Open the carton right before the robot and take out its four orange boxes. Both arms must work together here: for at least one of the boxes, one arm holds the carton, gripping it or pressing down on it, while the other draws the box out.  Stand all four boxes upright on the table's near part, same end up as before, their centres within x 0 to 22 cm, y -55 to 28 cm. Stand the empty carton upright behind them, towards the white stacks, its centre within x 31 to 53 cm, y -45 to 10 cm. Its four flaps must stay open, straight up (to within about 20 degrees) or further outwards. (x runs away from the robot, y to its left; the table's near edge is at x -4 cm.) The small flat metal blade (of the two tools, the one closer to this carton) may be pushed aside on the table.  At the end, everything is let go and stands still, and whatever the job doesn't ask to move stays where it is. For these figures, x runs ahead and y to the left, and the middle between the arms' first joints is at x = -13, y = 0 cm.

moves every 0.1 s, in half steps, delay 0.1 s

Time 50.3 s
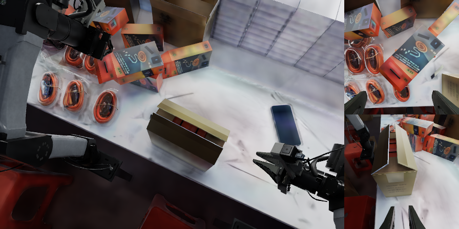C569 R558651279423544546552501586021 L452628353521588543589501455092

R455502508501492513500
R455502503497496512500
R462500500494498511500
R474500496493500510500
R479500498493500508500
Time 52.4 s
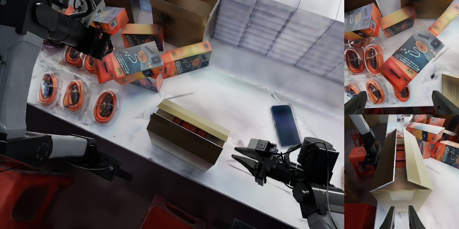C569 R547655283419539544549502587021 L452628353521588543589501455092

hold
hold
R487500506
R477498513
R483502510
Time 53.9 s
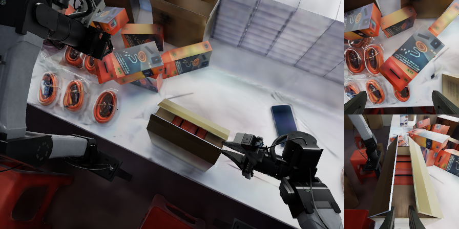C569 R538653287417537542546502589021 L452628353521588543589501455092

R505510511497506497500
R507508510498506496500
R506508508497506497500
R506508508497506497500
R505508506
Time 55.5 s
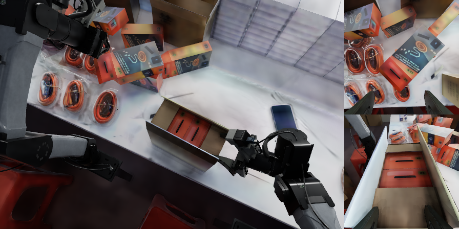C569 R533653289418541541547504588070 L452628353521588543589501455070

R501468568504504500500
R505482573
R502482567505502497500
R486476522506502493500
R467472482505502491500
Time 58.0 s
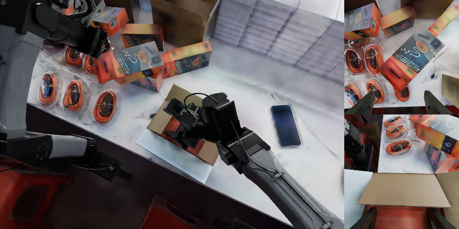C569 R501657307429561535547503588071 L452628353521588543589501455070

R434446548505504502500
R450460539503504503500
R453474537
R451480538
R481460520 L516504497501510497500
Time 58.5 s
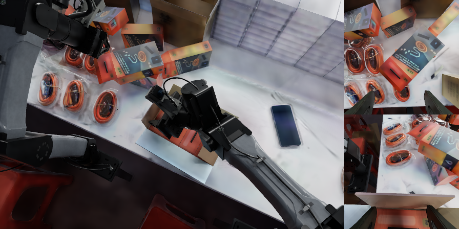C569 R490653314429560536547503588071 L452628353521588543589501455070

R521444497 L533508491500520496500
R531438495505504502500 L532508492500520496500
R545414488509510509500 L544506486502526495500
R563404484509518514500 L554508484503532492500
R571414483505522511500 L553508482503534492500
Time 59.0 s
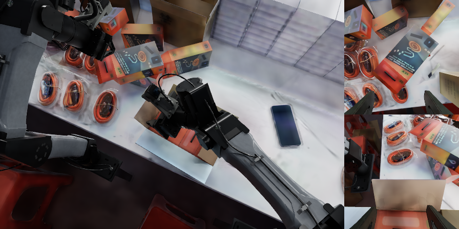C569 R493648311430562536549505587071 L458630352528587540583499445070

R578442482497532512500 L561510479504538489500
R578468484491540513500 L571510478504544489500
R585478483487548515500 L580512468503550488500
R586470487488552517500 L580512463503552488500
R588464486489554518500 L579514457502554486500
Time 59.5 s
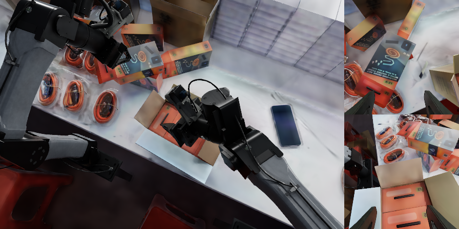C569 R506644305435560547566514573071 L471633347543585532566495425070

R589464488489554518500 L577510451504554485500
R591470487487556519500 L575508448505554482500
R592476484484556518500 L574506446505554482500
R591480482484556518500 L571504443505552482500
R592478484486556517500 L569504440505552482500
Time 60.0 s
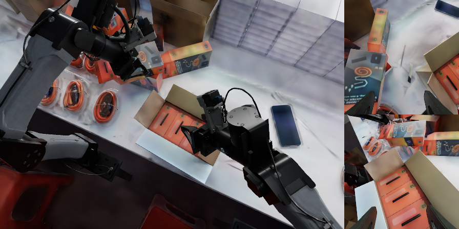C569 R521640300446559559583528548071 L485636339558580517537492408070

R592482480486556517500 L564502433505552482500
R594484474486556517500 L560500430504552480500
R595488467486556517500 L558498429504552480500
R596490465488556517500 L557498428503552479500
R571490476492542512500 L539496447501538484500
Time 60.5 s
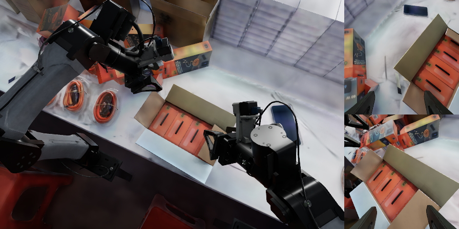C569 R537640292460563567590540516071 L497638327568574498506492400070

R570492474492542512500 L534496445501538484500
R575500467490544511500 L536498439502540481500
R566498472493536510500 L530500446501534484500
R570492470496540511500 L526502442501536484500
R574498464492540510500 L526502437501538482500
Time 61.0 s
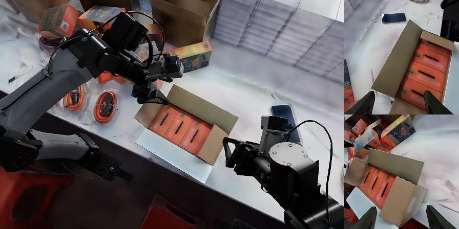C569 R547640286471565570588547493071 L503639319571569485485494401070

R565500470493536510500 L522500442501534484500
R559496475496534511500 L519498445501532484500
R554500475494532507500 L519496450501530484500
R554502473494530505500 L517498450500528485500
R547496478496526506500 L514498458500526487500
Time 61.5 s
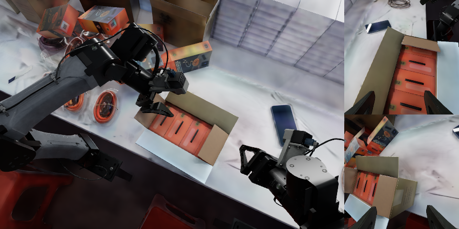C569 R557641279481569570582550473071 L507641310572564472466496406070

R541496483500522504500 L511498466499520489500
R534496487499518503500 L509496472499518489500
R531496486498516501500 L507498472498516490500
R532498488498516501500 L507500472498516492500
R530494488501514502500 L508500474498514492500
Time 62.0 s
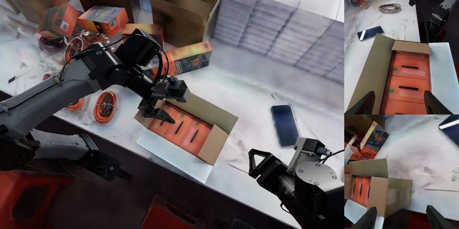C569 R562642276485570569578552464071 L508641306572561466458498409070

R531492486501514502500 L508498474498514492500
R526494486500512500500 L507500477498514492500
R519494489500510500500 L506498480499512494500
R515492493502506499500 L504500485497508495500
R514492496502506499500 L503498488498506496500
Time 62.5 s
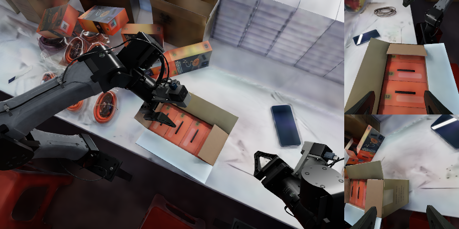C569 R564642275488571569575552459071 L509641303571559463454499411070

R514490496502506499500 L501500488498506496500
R514490496504506498500 L501498488498506496500
R514490496504506498500 L502498490498506496500
R512490497 L500498491
R508492498 L502498495
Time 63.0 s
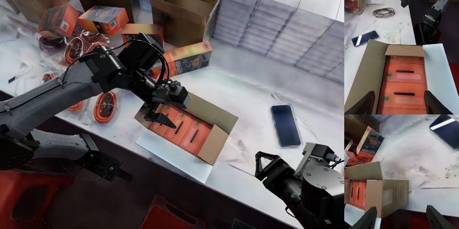C569 R565642274489571570575552459071 L510641302571558461453499412070

R504494500
R503494501
R501494502
R500494500
R500494500
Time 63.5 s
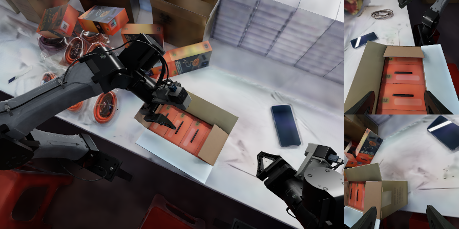C569 R566642274491571570574552458071 L510641302571558460452500412070

R500494500
R500494500
hold
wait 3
L509526491500502500500
L518552483500504500500
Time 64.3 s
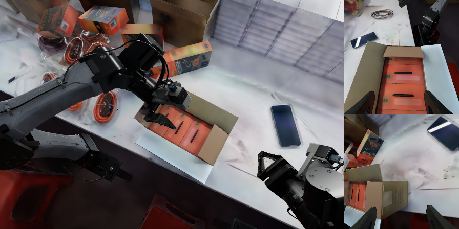C569 R566641274491570571574552458071 L511641302572557461451502413070

L526570470496504506500
L533570467495500509500
L527554477495496509500
L528548480494492511500
L537544481496492511500
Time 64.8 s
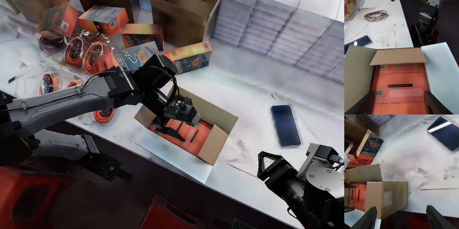C569 R566641274491570571574552458071 L518652295571555457446504416070

L543536478496492511500
L540534482495490513500
L537512485496490511500
L538496487498490510500
L547474487500490504500
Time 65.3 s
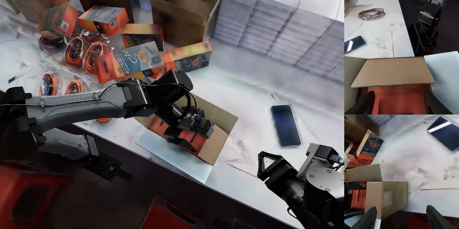C569 R566641274491570571574552458071 L526658288568558455445499417070

L557454489502490499500
L566456485502490499500
L574462479502490499500
L572474480500490500500
L569482482500488500500
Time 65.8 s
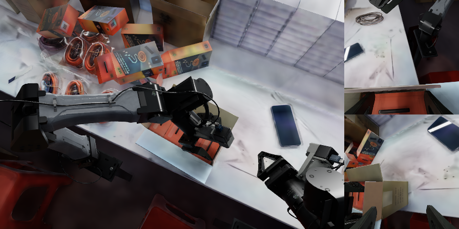C569 R566641274490570571574552458071 L537652281568558454444499417070

L528466507500488500500
L489446529502490499500
L480444533503490497500
L469428543499484494500
L456420547495478494500
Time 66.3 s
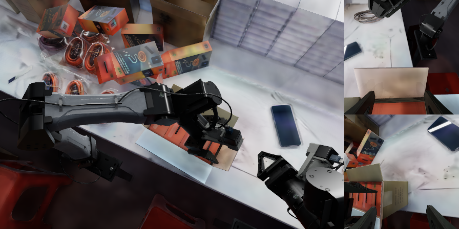C569 R566641274490570571574552458071 L537650281566561456448495415070

L461426544495478494500
L461436540489468496500
L460456538482462504500
L452468544478452510500
L447482547475446514500
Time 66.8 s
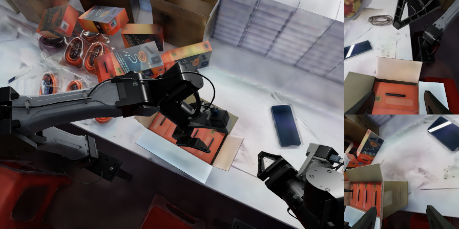C569 R566641274490570571574552458071 L529639287573557463462490408070

L447488548474444516500
L448490550474442516500
L449490552474442516500
L446490551474442516500
L447490553474442516500
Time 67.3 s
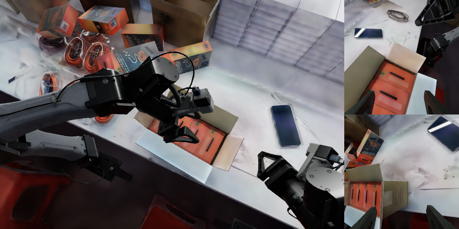C569 R566641274490570571574552458071 L519635293577559477492473404070

L447490553476442515500
L447488553475442514500
L449482552477442513500
L445478552478442510500
L441474554480442509500
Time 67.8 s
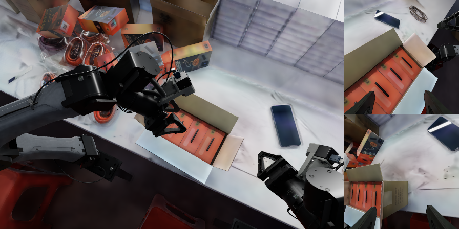C569 R566641274490570571574552458071 L508636299574566489525458413070

L431474556481442507500
L422476556483442506500
L445478543489456501500
R486500504 L446482540492460502500
R476502505 L433490542487458506500
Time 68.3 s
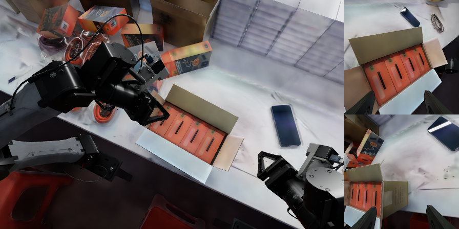C569 R566641274490570571574552458071 L496635306571571502551450430070

R478500506 L442490536491464504500
R467500511 L443484533492464502500
R453500517501506497500 L432488534488462503500
R461500516502508499500 L445486530490468502500
R456500520504514498500 L476498520497478497500
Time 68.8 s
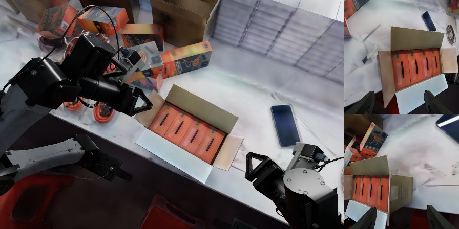C569 R557642275488571569575552460071 L483638313564576510570448451070

R444498521504514498500 L497512512498484496500
R448494522506512499500 L498524510497484499500
R463514530504514500500 L506540504495488504500
R476526533506512499500 L513542505499490503500
R478536530504508498500 L515546504498490505500
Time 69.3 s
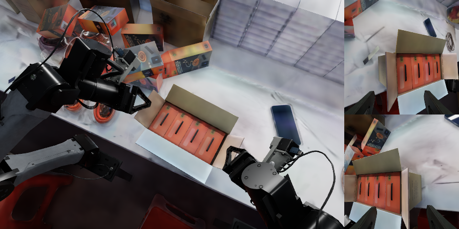C569 R546642280489569571572555458071 L485641314567574512569445453070

R483550521498504492500 L509540505499488507500
R491554513496502491500 L505532506501488506500
R496548511496502491500 L502528510502488504500
R501542506497502493500 L501524511500490504500
R501540506497502493500 L500522509500490504500
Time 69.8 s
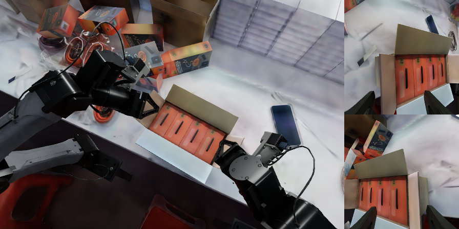C569 R544646283490569572572555457071 L489648313566574511570445454070

R503540505496500491500 L502518508502492504500
R502540508496500491500 L501520506502492504500
R503542507496500491500 L502520508503492505500
R504540505496500491500 L498516510503492505500
R505534502496500491500 L495512509502490504500
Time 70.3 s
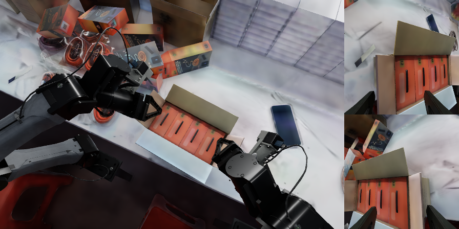C569 R543649284490569572571555457071 L491650312566574511570445454070

R504530500496498491500 L493510510502490504500
R504528500496498491500 L493508510502492504500
R504528500496498491500 L492506510502492504500
R504528500496498491500 L492504510503492503500
R504522500497500493500 L493504510503494503500
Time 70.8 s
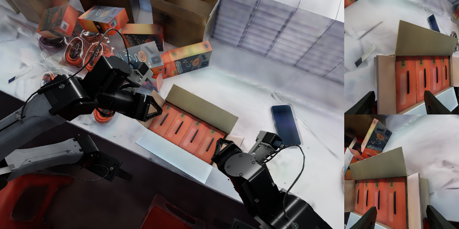C569 R543651284491570571572554457071 L491651313565575512571446456070

R504512500 L496504506
R503506501 L498502505
hold
hold
hold
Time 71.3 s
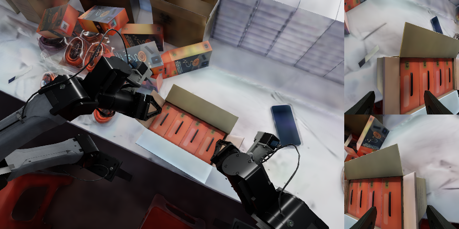C569 R544653284492570571573552456071 L490652314564576514573447456070

hold
hold
hold
R501500497500500500460 L502500499500500500460
R501500497500500500460 L500500500500500500460
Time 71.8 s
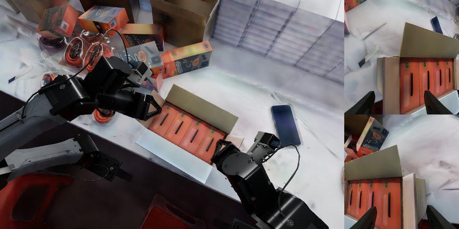C569 R544653285493570571574552456051 L490652314564575514573447456049

R502500495500502500460 L501500502500500500460
R502500495500502500469 L501502502500500500469
R500500496501502502480 L500500500500500500482
L504498498
R501480497 L504480498
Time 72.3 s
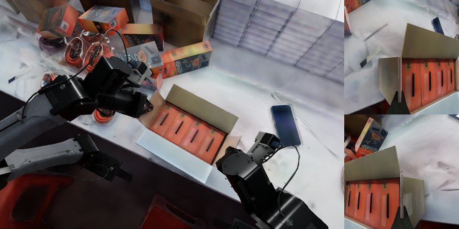C569 R544653285494570571574551456002 L490652314563576516573448456002

R501462497 L502462499
R499434512499496503499 L497452503497494495499
R496406526502490504499 L492444506497490488499
R494398529507488506499 L488446508498488486499
R487380543512484508499 L484452512501484482499
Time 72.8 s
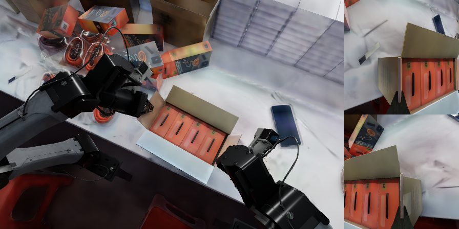C569 R544651286495577564577544454002 L489651314562578512575446461002

R485366553517480508499 L479458512503478477499
R485368553519480509499 L479462512504478476499
R476366553520478510499 L479470507505476473499
R470362554520478510500 L480476505504474470499
R469368547521480512500 L485476505505478473499
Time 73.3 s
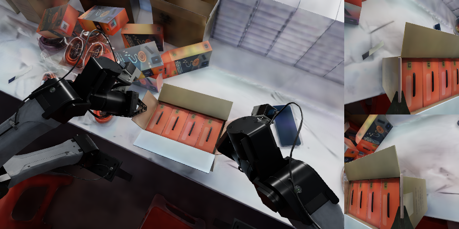C569 R541641294491580559586537464002 L484653314566573518575439474002

R456366547521478517500 L485488496503474472499
R446364545520476519500 L485498487502472471499
R449372537522480523500 L487496491502474475499
R446382527521480526500 L494502483501476478499
R447390518518480525500 L503502477502478475499
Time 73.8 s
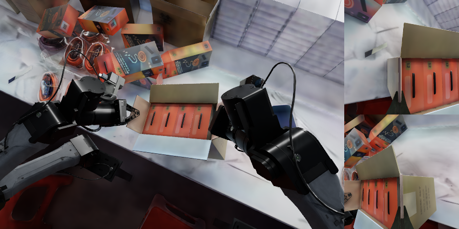C569 R535632302486582556592531477002 L479656311570565530570430486002

R443394515519482527500 L504506474500478476499
R443404511517484527500 L504504476502480479499
R458414504517488527499 L510498478501484482499
R463418502515490528499 L512496479501486484499
R473424499513492529499 L516490482500490487499
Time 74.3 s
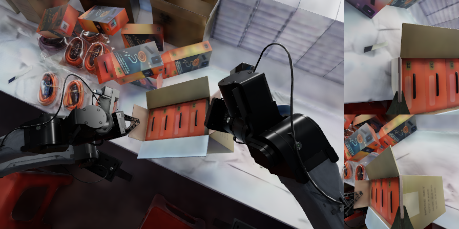C569 R531628304481581555595529489002 L479661306571558540565425495001

R478426499514494531499 L519486485499492489499
R494430496512494536499 L525476488499494487499
R510432493512496545499 L531470490500496485499
R534440489514498553499 L541462488500496480499
R550444484513498558499 L546458485500498476499
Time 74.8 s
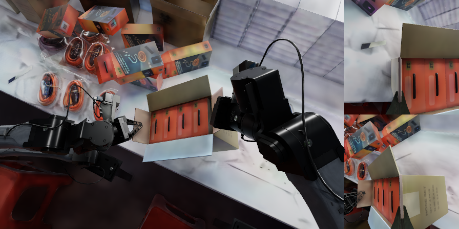C569 R536629305473580554593535494002 L482660304571555544562422498001

R543440484513498556499 L543460484501498478499
R542440485512498560499 L542460487501498478499
R544440486513498562499 L544458486501500478499
R539438484513500558499 L541460490502502479499
R537438485516500559499 L540460491503502477499
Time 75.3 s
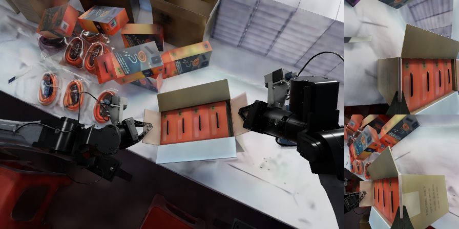C569 R551635305457574551584554493002 L491657302576547545552415502001

R540440486518502562499 L540458495504502476499
R536438488518502558499 L536458497505502478499
R538440487518502558499 L538458496505504478499
R543444489518504558499 L540456497506504475499
R540442491518504553499 L539454498506502475499
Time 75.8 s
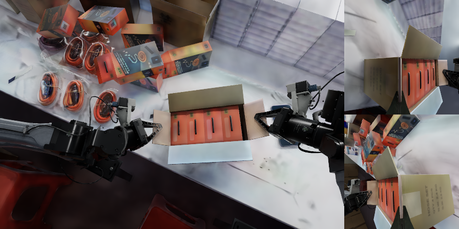C569 R563642303440561552567573491002 L498655302581538545541409502001

R541448494520502553499 L539454499506502475499
R546456499519502555499 L542452500505502473499
R545462501517502552499 L538450500505502473499
R543472502514500553499 L539454499505502473499
R545480501514498555499 L542456500505502473499
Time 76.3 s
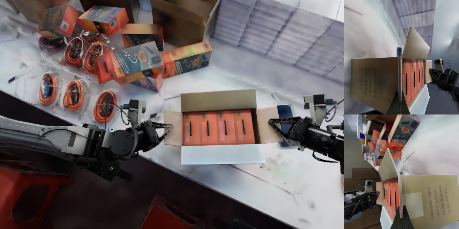C569 R574648302431546556550586491002 L506655301585529545531405502001

R543478502515498552499 L539456499506502475499
R531480501516498550499 L533464500508502479499
R522478501516498545499 L526472499507502481499
R518476501517500541499 L522476499508502483499
R514474502516498539499 L519480498507502486499
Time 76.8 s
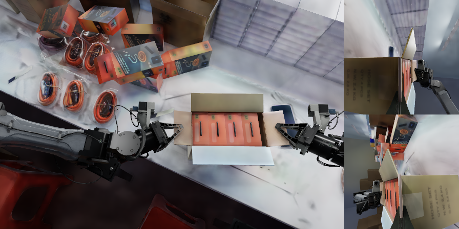C569 R581656303424532557534594492002 L512656302587519545520402502001

R512478501512500532499 L517482499506502489499
R506484504512500525499 L513488499505502491499
R501488502507500521499 L508492498504502494499
R499494503504498518499 L507496497
R499498503501498517500 L505502497
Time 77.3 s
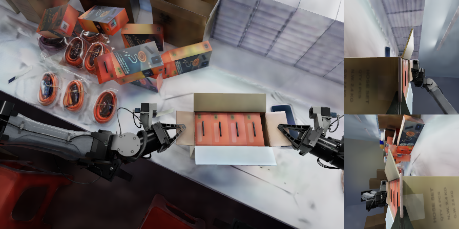C569 R583657303422523559526597496002 L514656302588514546516401500001

R499502503502498514500 L505506497
R498508501501500511500 L505510497
R498508501500500509500 L505510496
R498506501499500507500 L505506496
R498506501 L505504497
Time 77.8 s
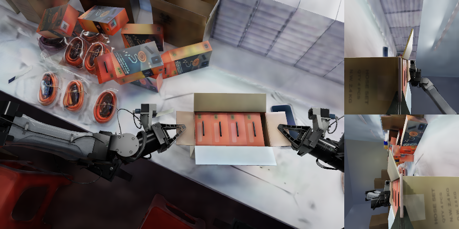C569 R583657303421518559521598497002 L514656302588511546513401500002

R498506501 L504504498
R498506501 L504504498
R499506503 L505504496
R499506503 L505504496
R501504502 L504504498
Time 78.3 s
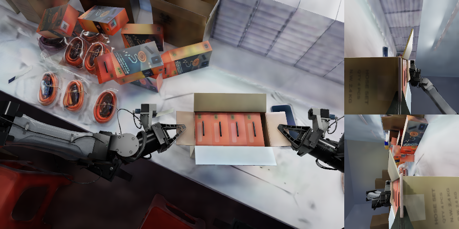C569 R583658303421517559520598498002 L514656302588511546513401500002

R500506500 L504504498
R500506500 L504504498
R500504500 L503504497
R500504500 L503504497
R500504500 L503502497
R500504500 L503502497
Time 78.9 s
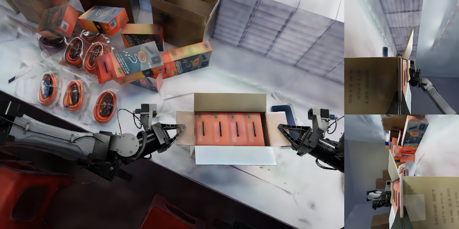C569 R583658303421517559519598498002 L514656302588511546513401500002

L503502497
R500502500498500501540 L503502497
R500502500500500500540 L504502498
R497494499503498501531
R496482500506498504509
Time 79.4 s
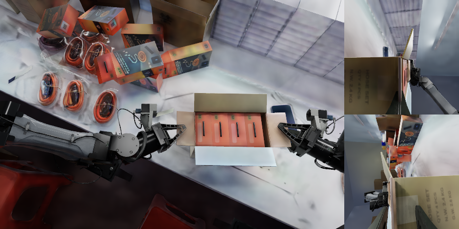C569 R584661303422520559521598494045 L514657302588511546514401498002

R498480501508498503500
R498480501508498503500
R499480503509498500500
R500484504509500500500
R510484498507500497500
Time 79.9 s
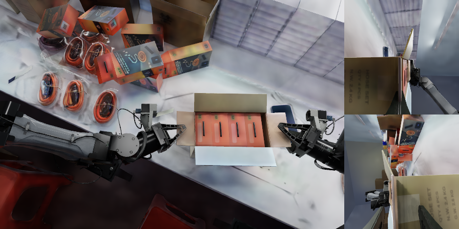C569 R583660303421518559520598496049 L514657302588511546514401498002

R516484488502500495500
R540486477506502484500
R564492471512502473500
R558484478514502454500
R539472489517500437500
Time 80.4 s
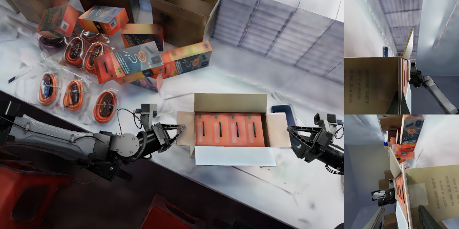C569 R589655298423522560521597492049 L514657302588511546514401498002

R518454492507500435500
R511436491498506439500
R500450496492510444500
R487470500486510447500
R467494504484512450500
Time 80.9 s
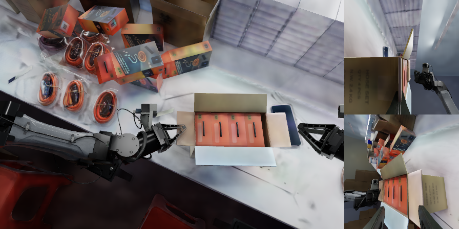C569 R589644298436545562557582499049 L514657302588511546514401499002

R460506509485516449500
R454518506484520450500
R454532501479526455500
R462538504478528453500
R468538508482530451500
